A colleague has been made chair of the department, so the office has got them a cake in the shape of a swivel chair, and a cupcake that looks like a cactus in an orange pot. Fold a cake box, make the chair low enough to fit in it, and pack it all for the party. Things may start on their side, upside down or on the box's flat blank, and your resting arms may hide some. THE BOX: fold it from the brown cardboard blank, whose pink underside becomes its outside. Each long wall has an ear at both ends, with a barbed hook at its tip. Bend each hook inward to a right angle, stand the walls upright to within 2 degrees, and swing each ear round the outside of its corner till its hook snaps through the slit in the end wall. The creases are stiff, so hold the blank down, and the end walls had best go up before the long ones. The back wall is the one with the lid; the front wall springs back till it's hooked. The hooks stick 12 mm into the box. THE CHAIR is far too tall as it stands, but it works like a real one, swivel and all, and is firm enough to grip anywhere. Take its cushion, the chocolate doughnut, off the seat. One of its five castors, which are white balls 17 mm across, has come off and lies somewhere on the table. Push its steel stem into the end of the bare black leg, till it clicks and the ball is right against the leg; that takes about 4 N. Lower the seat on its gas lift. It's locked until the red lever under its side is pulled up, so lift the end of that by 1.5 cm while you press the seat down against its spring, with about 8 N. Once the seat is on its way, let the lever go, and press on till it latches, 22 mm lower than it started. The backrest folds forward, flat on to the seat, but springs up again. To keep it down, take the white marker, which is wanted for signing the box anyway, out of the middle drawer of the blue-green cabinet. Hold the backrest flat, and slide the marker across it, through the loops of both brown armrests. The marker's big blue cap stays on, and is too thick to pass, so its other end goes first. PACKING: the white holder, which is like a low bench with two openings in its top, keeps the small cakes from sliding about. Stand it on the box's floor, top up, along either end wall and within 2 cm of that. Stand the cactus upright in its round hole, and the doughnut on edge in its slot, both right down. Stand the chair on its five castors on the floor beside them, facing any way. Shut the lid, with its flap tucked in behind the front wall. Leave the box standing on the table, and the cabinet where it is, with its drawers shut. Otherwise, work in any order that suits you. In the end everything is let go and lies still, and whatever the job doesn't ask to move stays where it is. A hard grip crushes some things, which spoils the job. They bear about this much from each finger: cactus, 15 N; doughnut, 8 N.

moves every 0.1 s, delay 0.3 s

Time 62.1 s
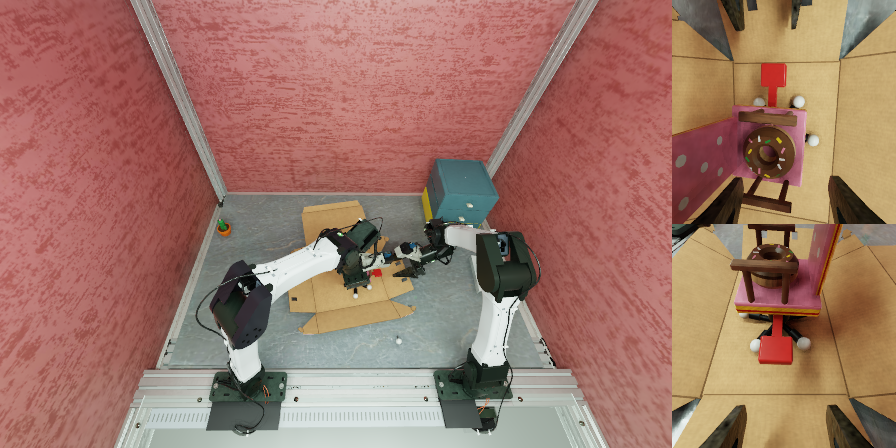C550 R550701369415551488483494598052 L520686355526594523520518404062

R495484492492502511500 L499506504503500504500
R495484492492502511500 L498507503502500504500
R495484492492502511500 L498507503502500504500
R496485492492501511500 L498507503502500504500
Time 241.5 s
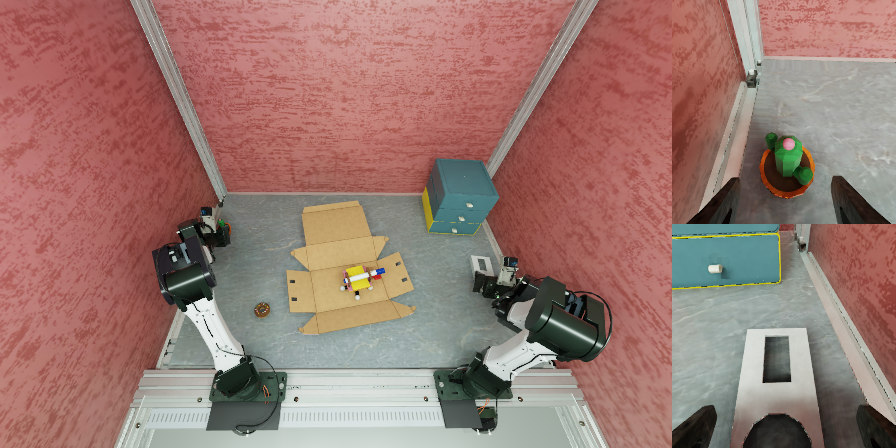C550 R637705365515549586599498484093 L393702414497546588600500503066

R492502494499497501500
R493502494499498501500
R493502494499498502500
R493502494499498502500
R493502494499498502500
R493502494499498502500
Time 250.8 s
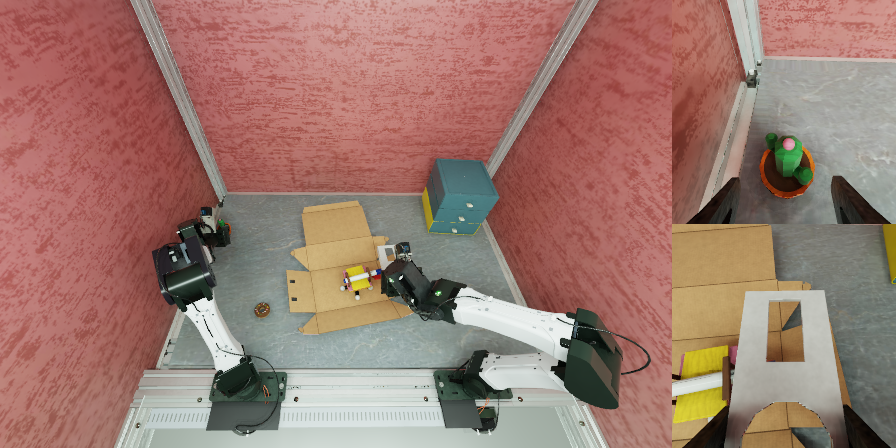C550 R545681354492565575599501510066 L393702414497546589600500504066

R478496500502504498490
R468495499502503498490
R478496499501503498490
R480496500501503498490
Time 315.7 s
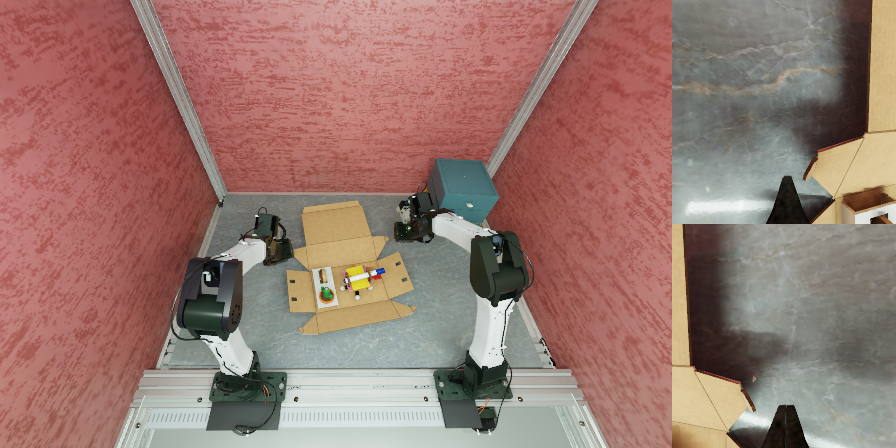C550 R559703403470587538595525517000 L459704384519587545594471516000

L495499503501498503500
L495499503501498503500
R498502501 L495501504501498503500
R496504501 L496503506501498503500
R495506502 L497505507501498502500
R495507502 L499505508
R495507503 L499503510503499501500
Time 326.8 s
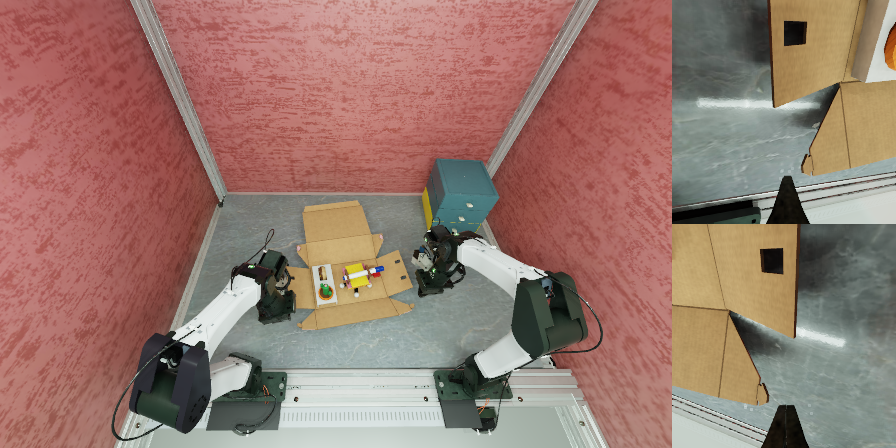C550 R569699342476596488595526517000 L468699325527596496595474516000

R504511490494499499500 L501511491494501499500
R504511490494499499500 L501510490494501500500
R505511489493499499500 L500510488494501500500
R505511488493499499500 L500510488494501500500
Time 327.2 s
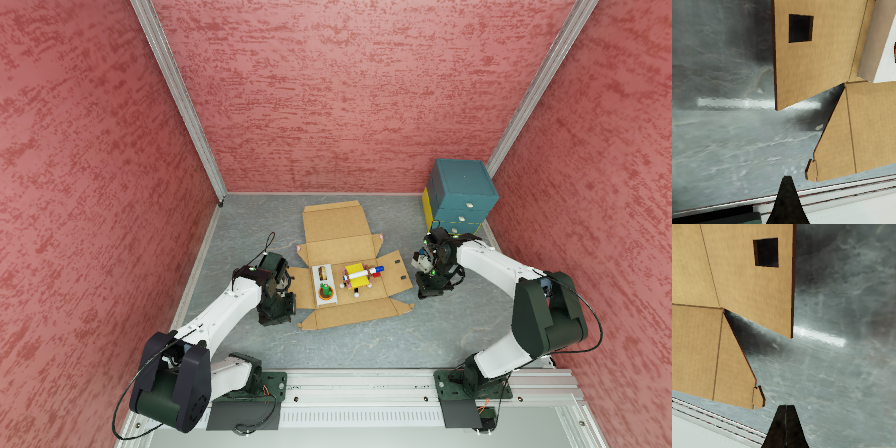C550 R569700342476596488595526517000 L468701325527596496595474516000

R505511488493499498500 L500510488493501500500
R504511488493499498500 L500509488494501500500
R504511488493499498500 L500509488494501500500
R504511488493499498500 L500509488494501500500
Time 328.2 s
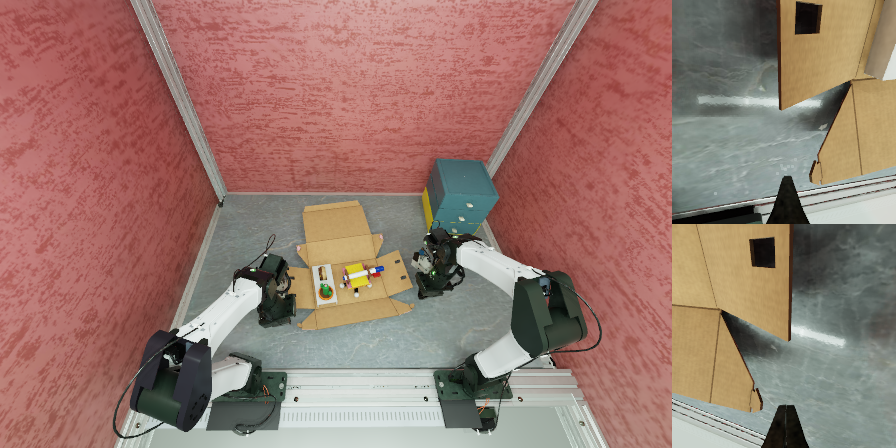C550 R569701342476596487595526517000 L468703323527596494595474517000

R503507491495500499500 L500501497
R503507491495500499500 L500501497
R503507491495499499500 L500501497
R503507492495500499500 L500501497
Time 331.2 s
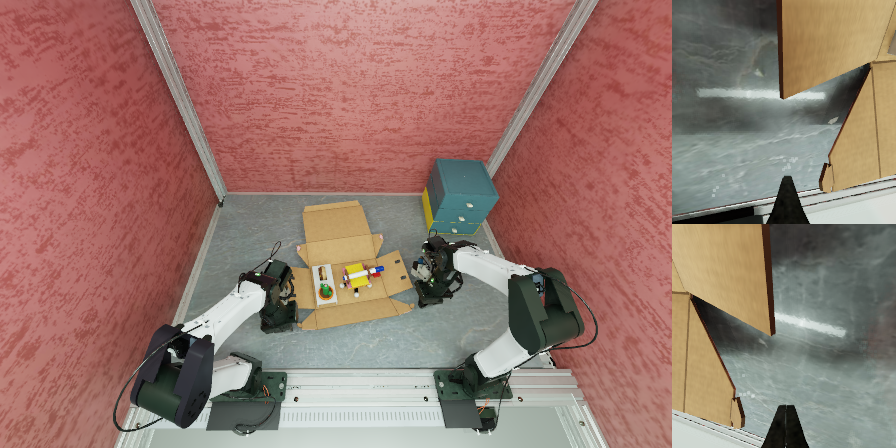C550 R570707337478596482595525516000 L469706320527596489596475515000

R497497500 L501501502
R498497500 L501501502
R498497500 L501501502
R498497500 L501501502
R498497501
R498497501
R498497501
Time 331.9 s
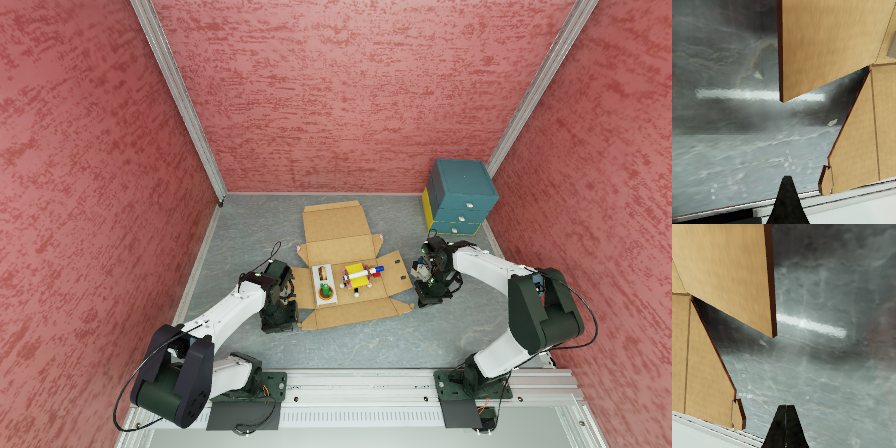C550 R570707337478596482596525516000 L469706320527596490595475516000

R498497501
R498497500
R499497500
R499497500
hold
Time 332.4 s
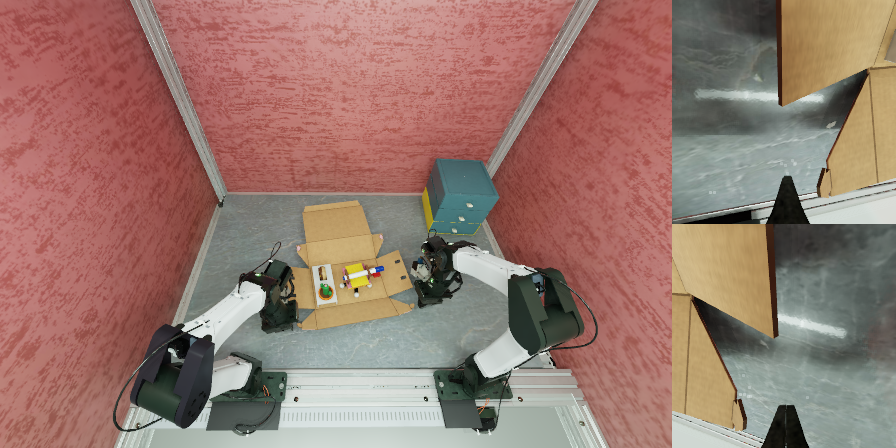C550 R570707337478596482596525516000 L470706320527596491595475517000

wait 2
R497499499 L503500500
R494499499 L506500501
R492498500 L507498502
R492496501 L507497504
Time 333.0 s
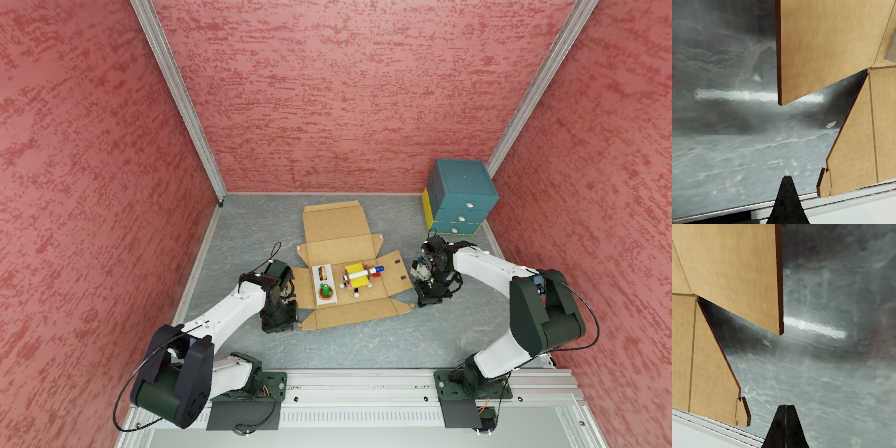C550 R569706337478596483595525516000 L470706320527596491595475517000

R493494503 L506495506
R494493505 L505493508
R494491506 L505491510
R493490506 L505491510
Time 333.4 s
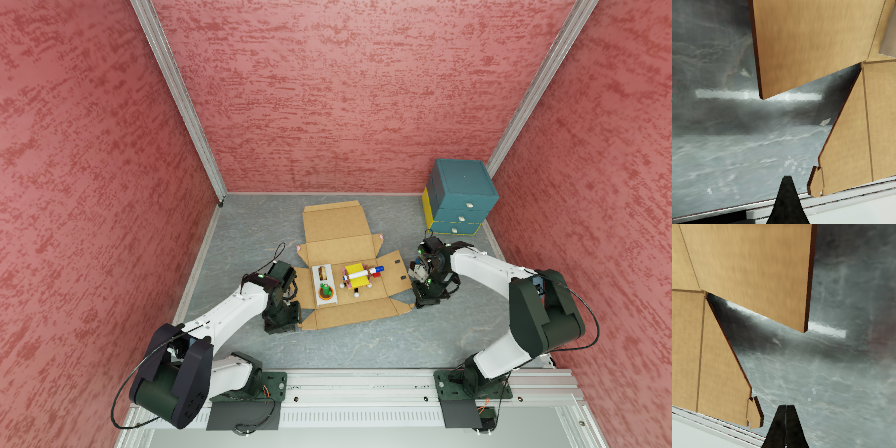C550 R567706336478596482595525517000 L471706320527596491595475516000

R492491504 L506493507
R492493503 L507494506
R494495502 L506495505
R496496502 L503496505
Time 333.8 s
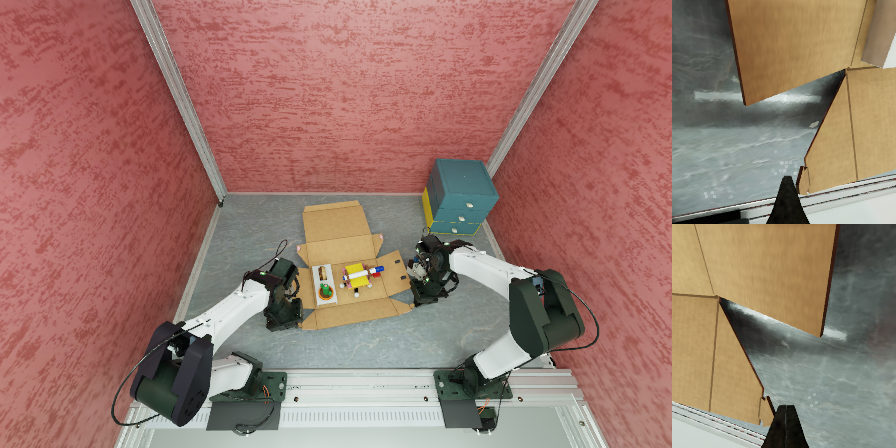C550 R565705337478596484595525517000 L473705321528596492595474516000

R498496502 L501497504
R498496502 L501497504
R498497502 L501497504
R498497502 L501497504
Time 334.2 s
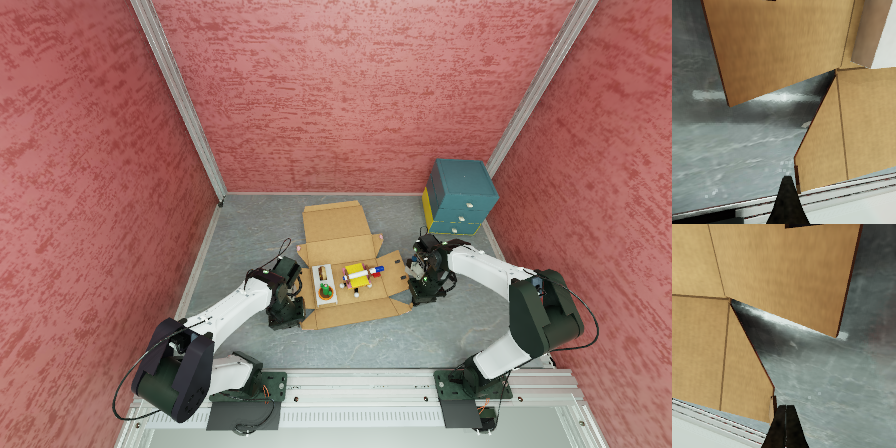C550 R564704337478596484595525516000 L475704322528596491595474516000

R499497502 L501497504
R499497502 L501497504
R498497502 L500498504
R498497502 L500499502
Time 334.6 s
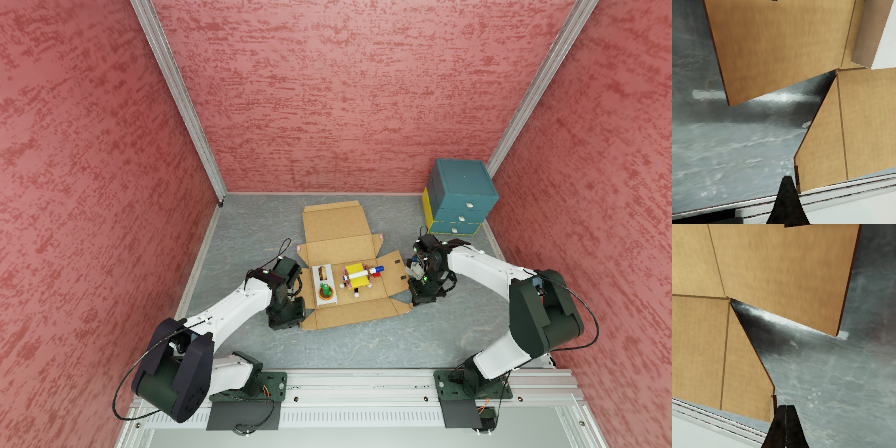C550 R564704337478596484596525516000 L475704322528596491595474517000

R499497502
R499497502
R499497502
R497496502499499501500
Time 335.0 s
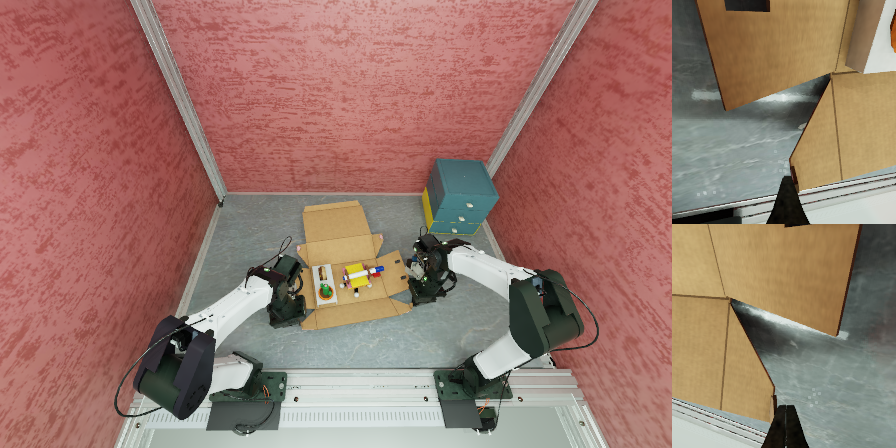C550 R564704337478596484596525516000 L475703323528596491595474517000

R496496502 L501500501
R494497502 L503500501
R492499500 L506500501
R491500499 L508500502
R490500499 L509500503
R491501501 L509500504
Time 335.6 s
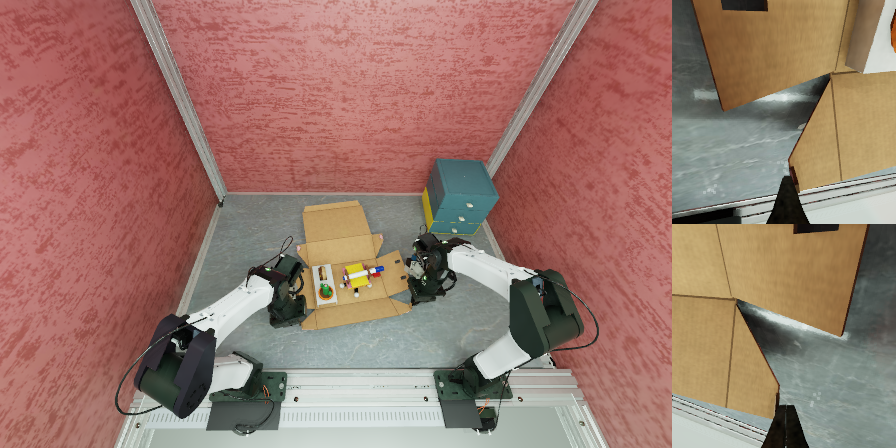C550 R563703338477596484595525516000 L475704323527596491595475516000

R494501502 L507500504
R496501503 L505500505
R497501504 L503499505
R497501504 L503499504
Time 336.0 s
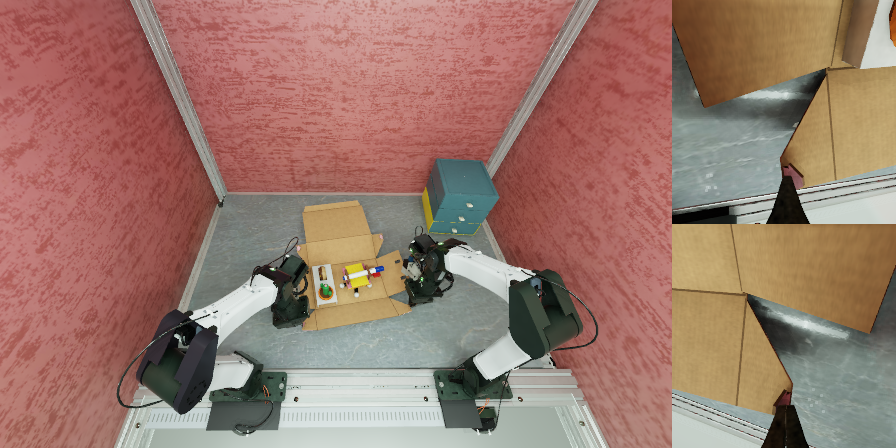C550 R561703336478596483595525517000 L477704322525596489596476516000

R497501504 L503499504
R497501504 L503499504
R497501504 L503499504
R497501504 L503499504
R498501503 L503500504
L502500503
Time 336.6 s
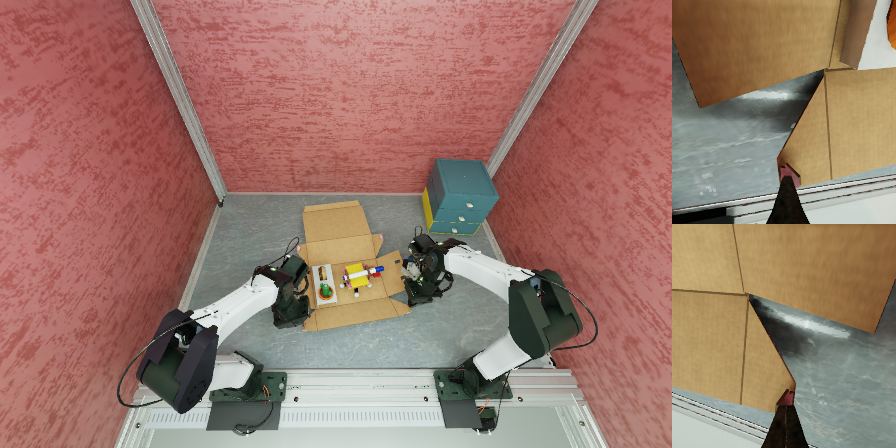C550 R561703336477596483595525517000 L478704322526596490596476517000

hold
hold
hold
hold
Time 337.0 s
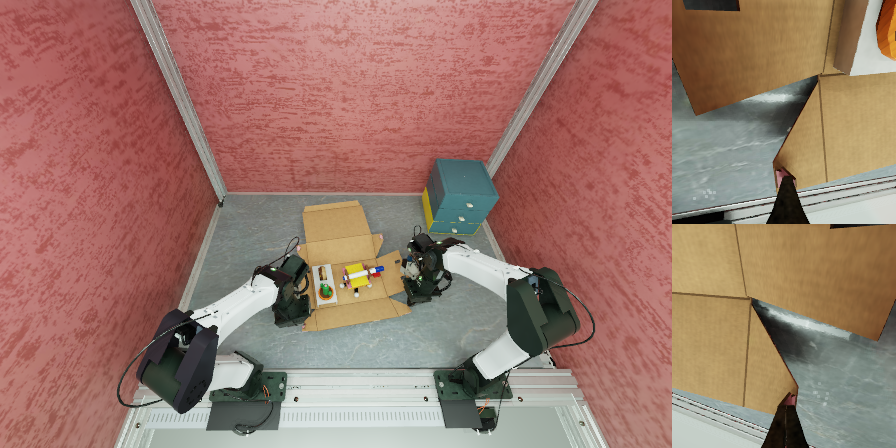C550 R560703337477596482595526517000 L478704323526596491595475517000

hold
hold
hold
R501487500 L500487499
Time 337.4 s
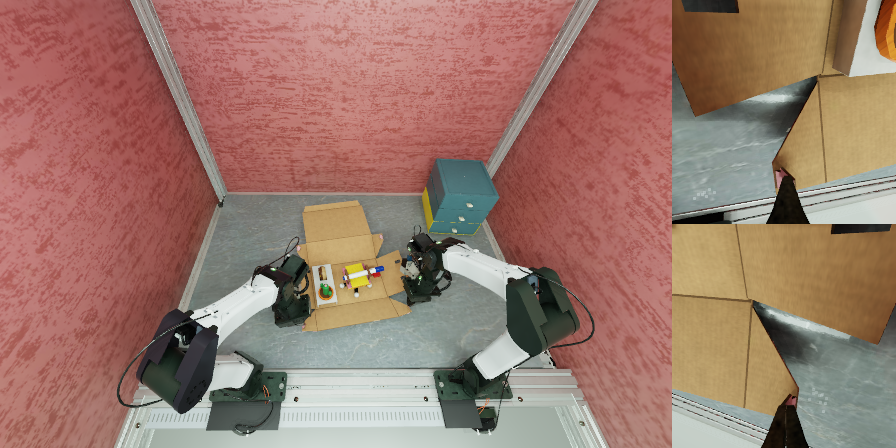C550 R560703337477596483595526517000 L478704323527596491595475517000

R501474499 L500474499
R505471512502501501500 L491471511502499498500
R510474521503503503500 L482476519504498497500
R511484516502502503500 L480487514502498499500
R513493521502502503500 L479495516504500499500
R512500525502500504500 L480498521506502498500
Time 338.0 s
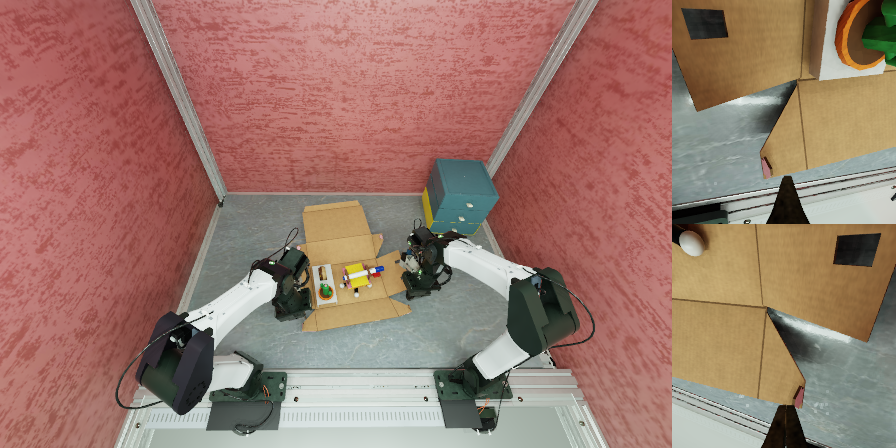C550 R559697341475596486595527517000 L478697327529596495595472517000

R512501535504501506500 L475499530508501497500
R510499528505500505500 L483499525507502497500
R509498530506500506500 L485498527508503497500
R508498534507499506500 L485498531510503496500
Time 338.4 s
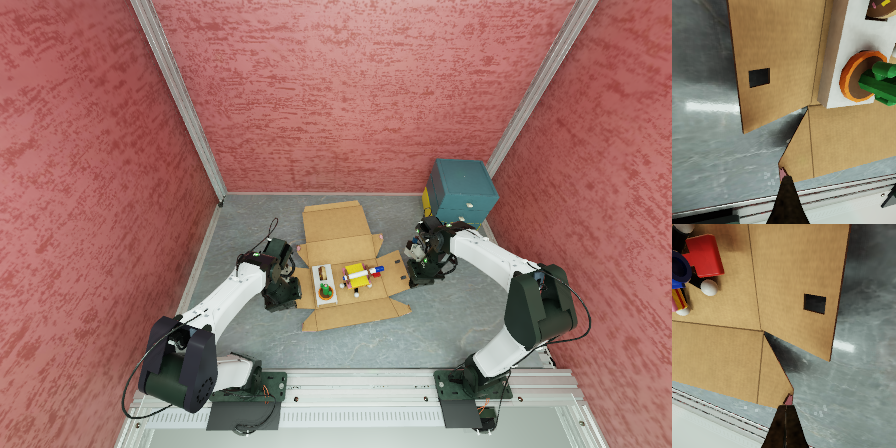C550 R562694350471595490594530514000 L471695334531595500593470521000

R508499540508500507500 L480499536511501496500
R510507543509501508500 L479507538512501496500
R509513539510501508500 L482512536512502495500
R506513531508500507500 L488513528511502496500
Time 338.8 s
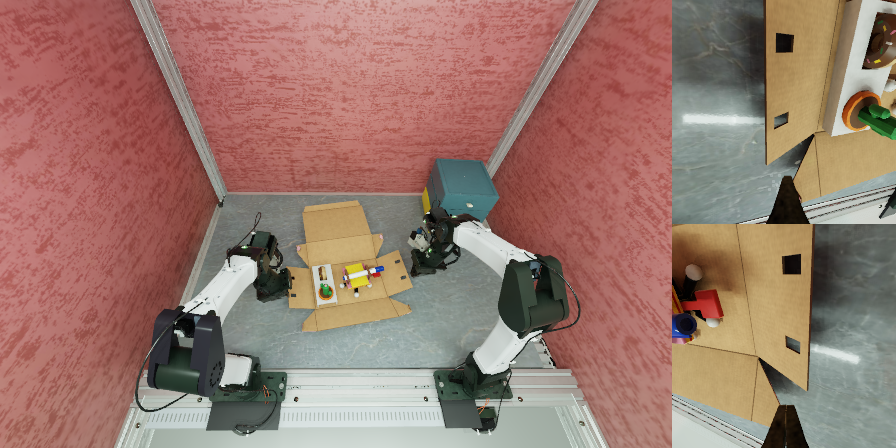C550 R565694360466594495593534513000 L465695343534594507592466521000

R503517521507500505500 L494517518509503497500
R501519512506499504500 L500521508507503498500
R501521507505499503500 L502525502504503498500
R502523502503499502500 L501524500502502498500
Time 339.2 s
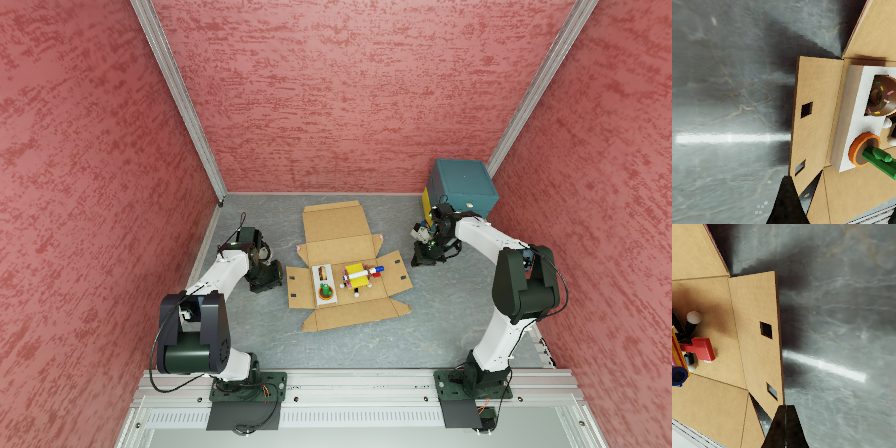C550 R568698370460592502591539512000 L458699353536592517590461520000

R503521501 L501519501503501499500
R503515501 L501513501503501499500
R503512501 L500511500
R503512500 L500512499
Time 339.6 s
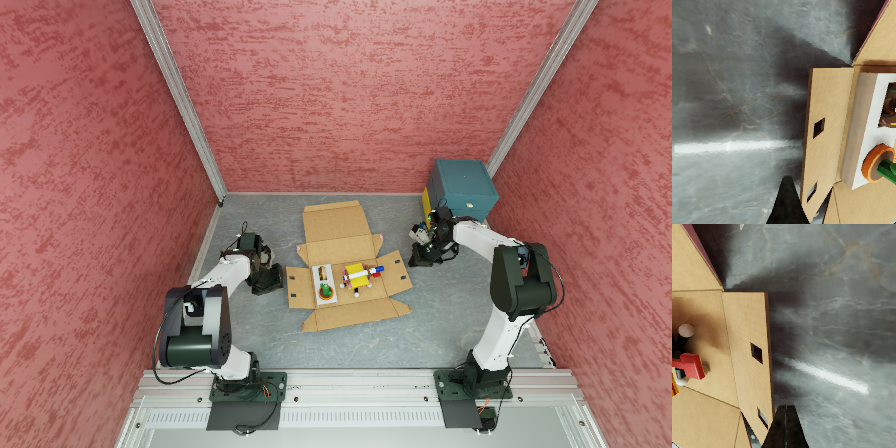C550 R567703373458591505590541514000 L459705354538591519589459518000

R504514499 L500514498
R504516497 L500515496
R504516497 L500514496
R504512497 L500510496
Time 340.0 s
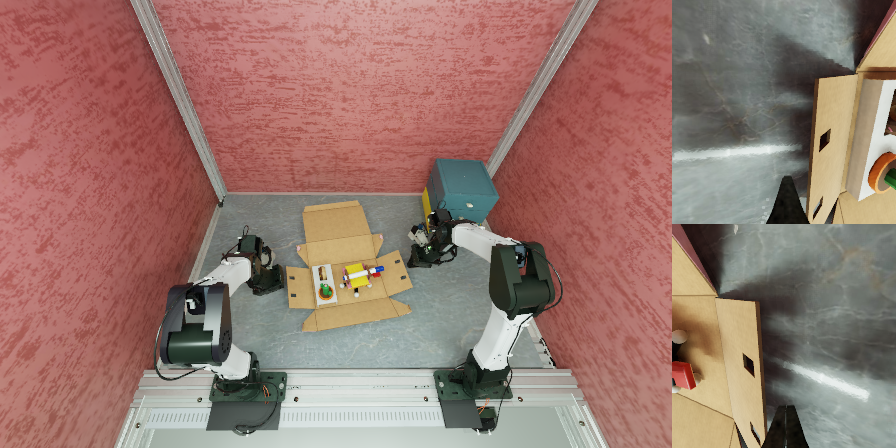C550 R567706374457590507590541515000 L459708356538590521589458517000

R504508497 L500508496
R504506497 L500506496
R504506496 L500506495
R504506496 L500506494
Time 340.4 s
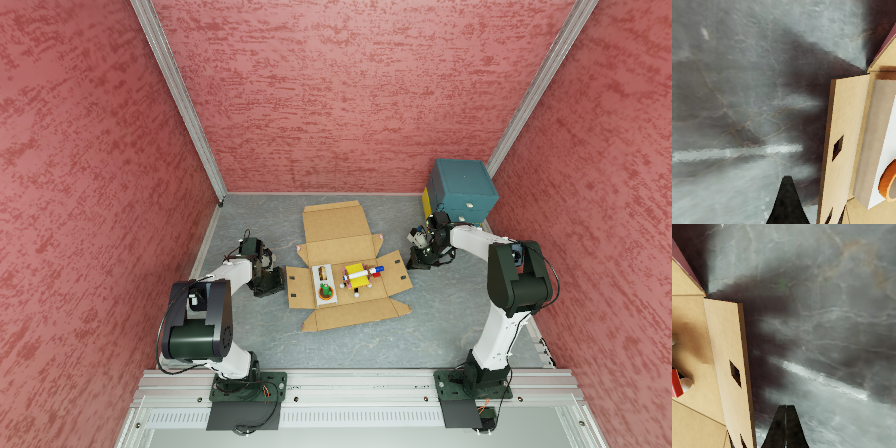C550 R567709374457590507590541515000 L459710356538590521589458517000

R504506495 L500506494
R504506495 L500504495
R504506495 L500502497
R504505496
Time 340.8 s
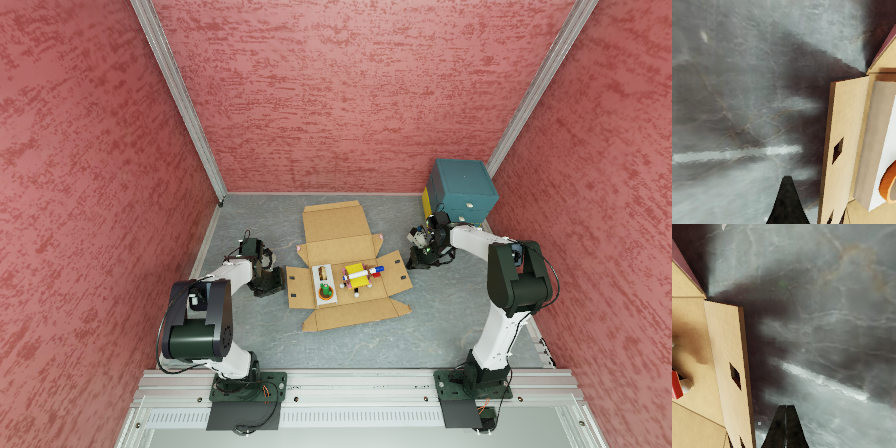C550 R567709374457590507590541515000 L459710356538590522589458516000

R504505495
R503504496
R503504497
R502503497
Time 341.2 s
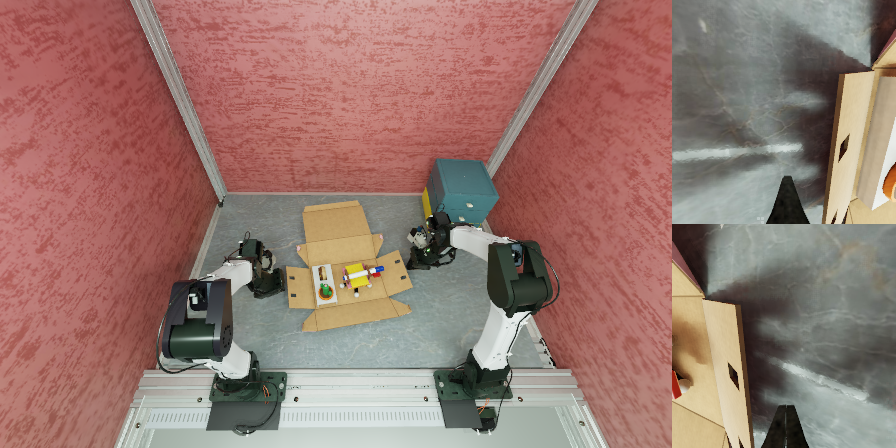C550 R567709374457590507590541515000 L459711355539590521589458516000

R502503497
R503503497
R503503497
R502503497
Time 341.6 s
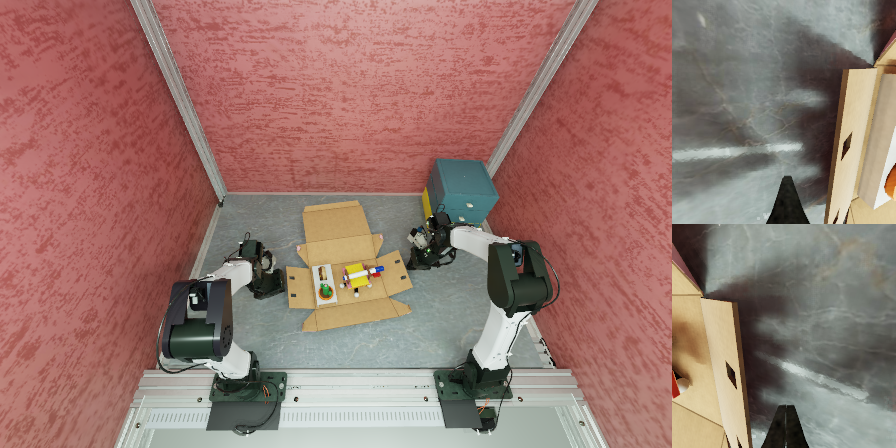C550 R567709374457590507590541515000 L459712354539590520589458516000

R502504497
R503503497
R503504497
R503503497
R503503497
R503503497
R502503497
R502503497
R502503498
R502503498
R502502498
R498501497 L504498501
R494499497 L508496502
R491498496 L510495502
R489496497 L512493503
R484487497501500499500 L515484508502500501500
R480478499503500498500 L518476512503500502500
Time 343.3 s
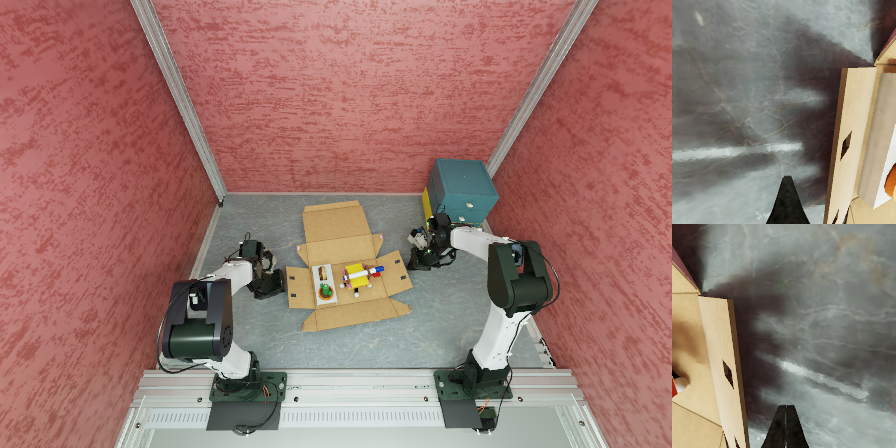C550 R568710373457590507590541515000 L459712354539590520589458516000

R481473500504500494500 L517472513503500506500
R481469501505500492500 L518471513502499508500
R477467500505500491500 L520472512502499509500
R475468499505500491500 L521474512501498510500
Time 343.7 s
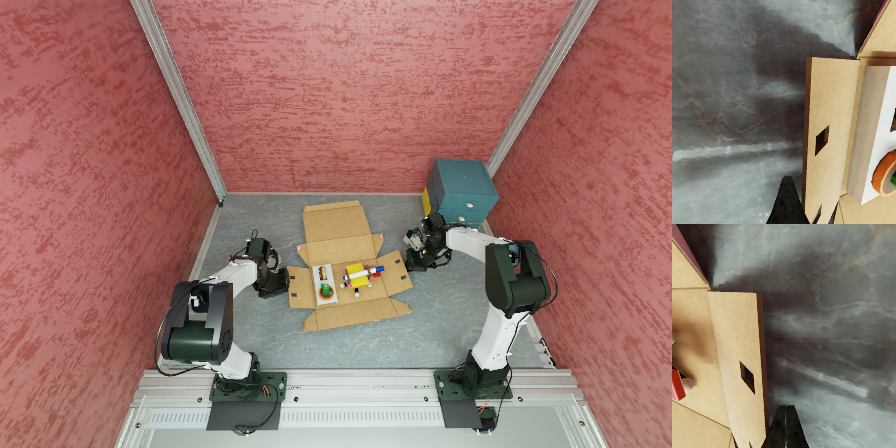C550 R564710372458591505590540516000 L463710354538590519590459515000

R474471498505501490500 L522477511501497510500
R474474498505501490500 L522479511501497511500
R474477497505501490500 L521484510500496512500
R474479496505502490500 L520488509498496512500
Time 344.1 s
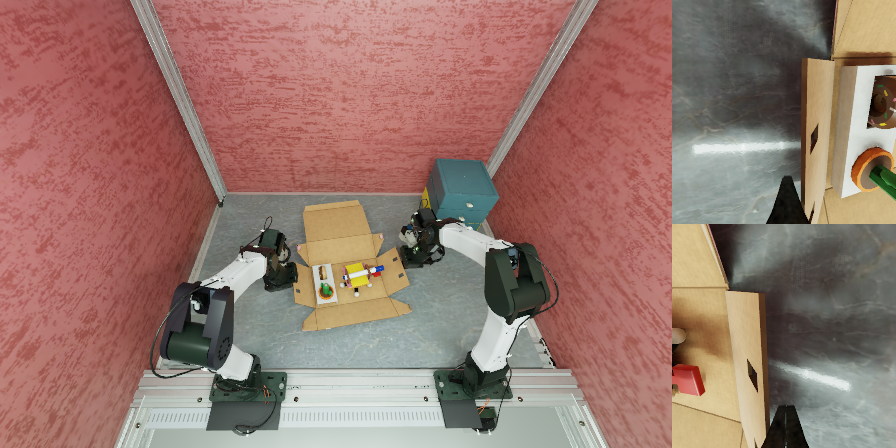C550 R560704372472596508595527518000 L468703356527595518595471513000

R475482496504502490500 L521491509498496512500
R475484496504502490500 L522491509498496512500
R483489497502502493500 L517494508500496509500
R486494497501503495500 L516495508501496506500
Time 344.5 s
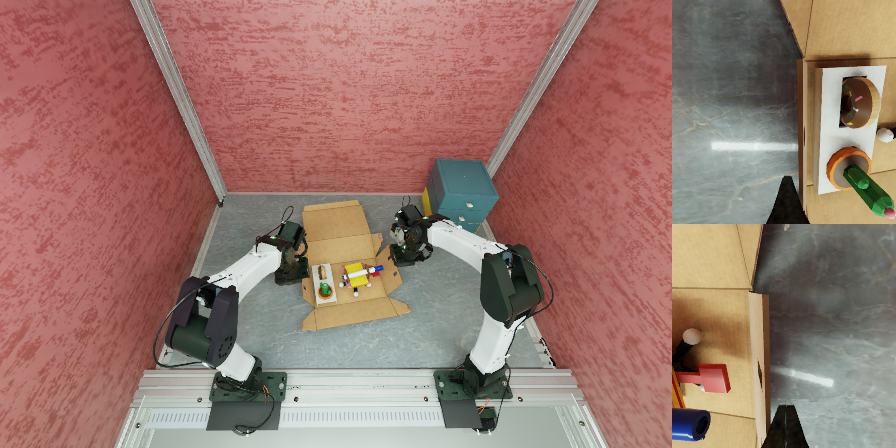C550 R554699371484598511597514520000 L474698357514598517598484513000

R487496497501503497500 L515496508501496503500
R484495497501502498500 L518496508501497502500
R484495497 L518496508
R483496497 L518497508
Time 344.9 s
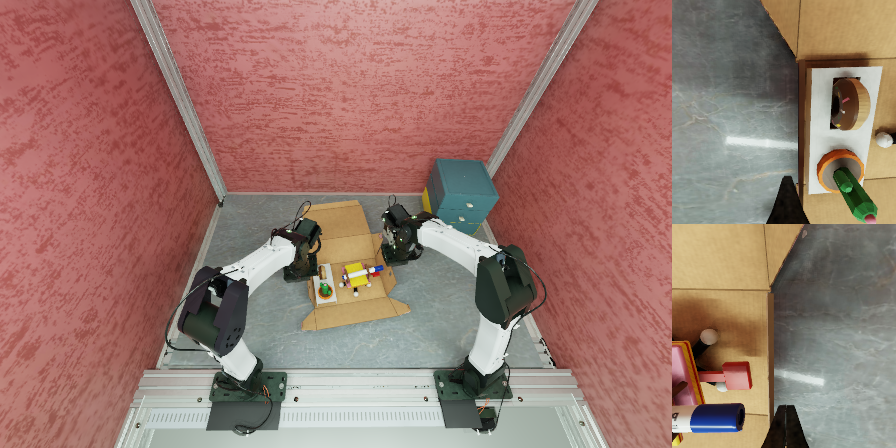C550 R549697370492599514598505519000 L477697357504599515599494514000

R483497497 L519497508
R481497496 L521497509
R479497496500500501500 L523498509
R480498496 L522498508
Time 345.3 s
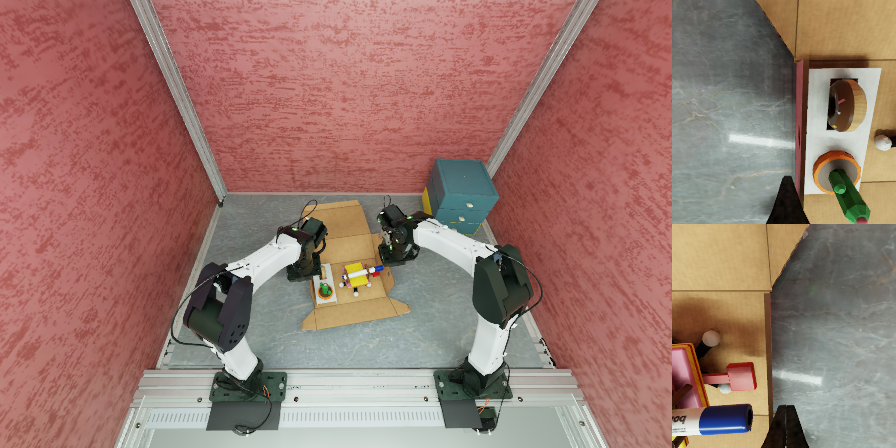C550 R548696370495599514598502518000 L479697358500599514599497516000

R483498497 L519498508
R487498497 L516498508
R489498498 L515498507
R489498498 L515498507
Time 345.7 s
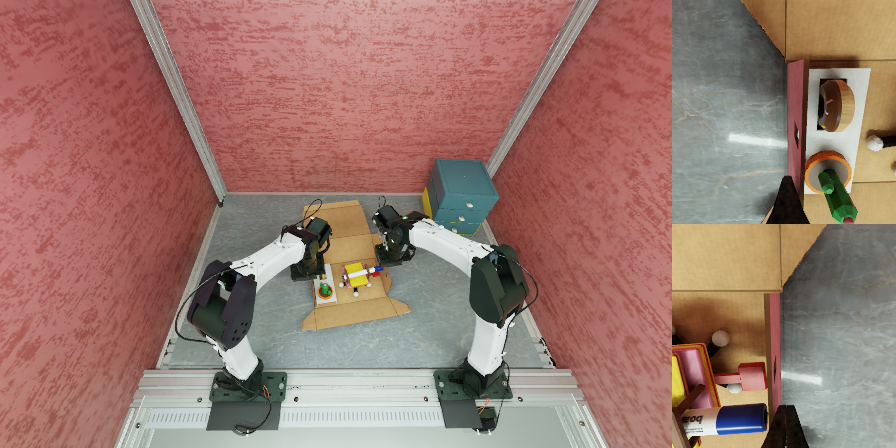C550 R545696370496599514598502518000 L481697358500599514599498516000

R489498498 L515498507
R489498498 L514498507
R489498498 L515498507
R490498498 L512498507
R492498498 L511498507
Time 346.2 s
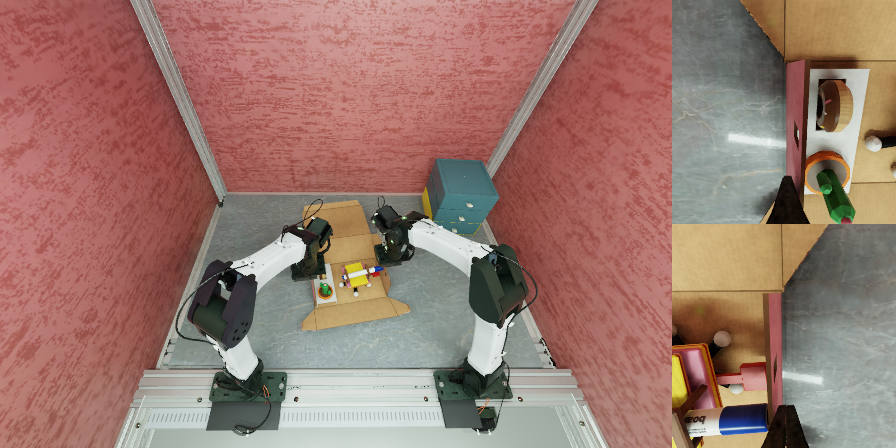C550 R545696370496599514598502517000 L482697358500599514599498516000

R494498499 L511498507
R494498499 L511498507
R494498499 L511498507
R494498499 L511498507
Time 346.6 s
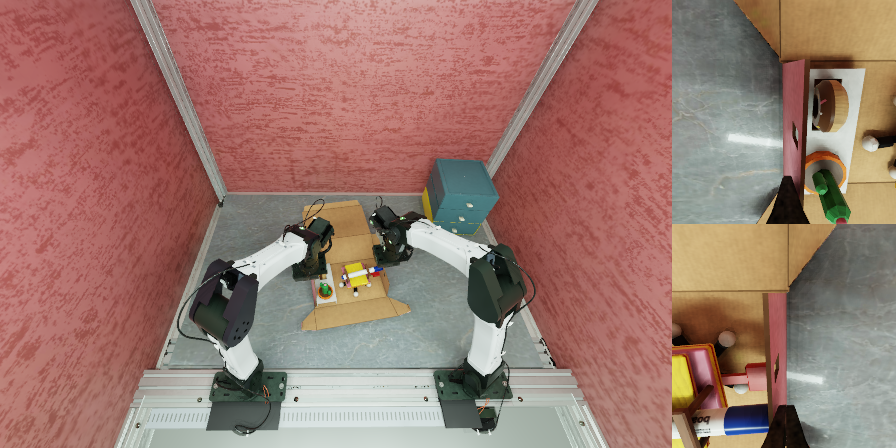C550 R543696369496599515599501517000 L482697358500599514599498516000

R494498499 L509498506
R495498499 L506498506
R496499500 L504498505
R498499500 L504498505
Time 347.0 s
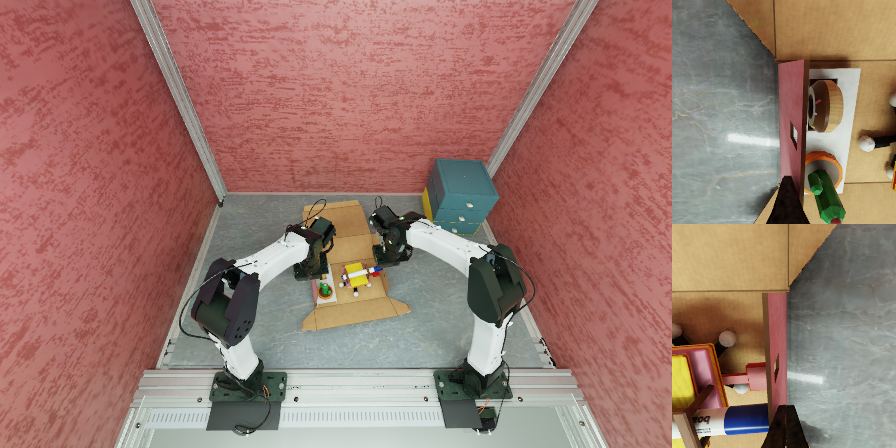C550 R543696369496599514599501517000 L484697359500599514599498516000

R498499500 L504498505
R498499500 L504498505
R498499500 L504498505
R498499500 L504498505
R498499500 L504498505
R498499500 L503498504
R498499500 L503498504
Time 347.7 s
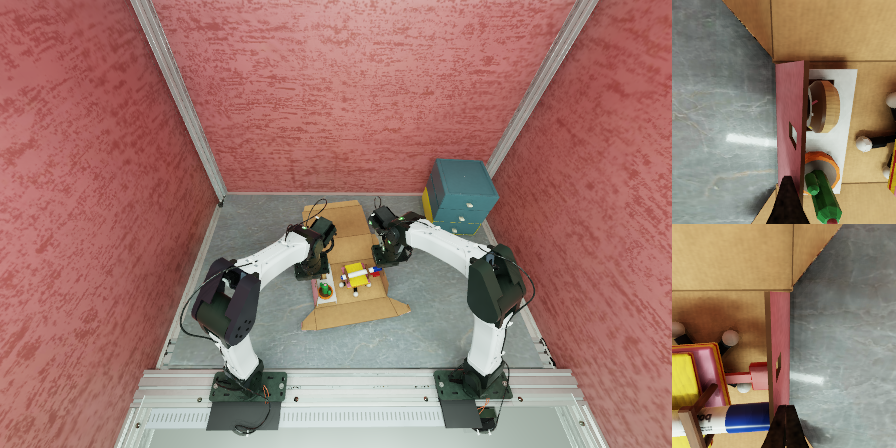C550 R543696369496599515598502517000 L484697359501599514599497516000

R498499500 L503498504
R511496503 L489495502
R523492506 L475492500
R529486507499503502500 L467490493503502500500
R533480507500506500500 L460491481503505503500
R527472505501513499500 L464497459503512508500
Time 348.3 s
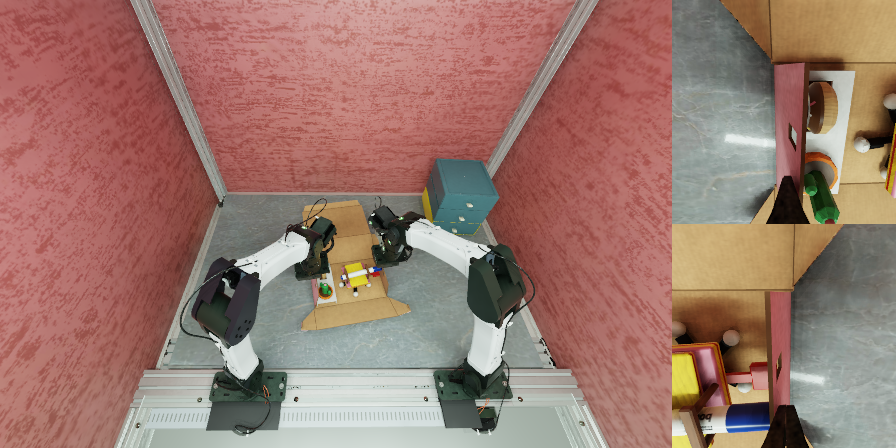C550 R542696369494599514598503518000 L484696360502599515598496517000

R518465503501518498500 L469504446504517512500
R515470501501517497500 L474508451502515512500
R515478499500517495500 L474508453504515514500
R515487496499517494500 L472509454506515515500
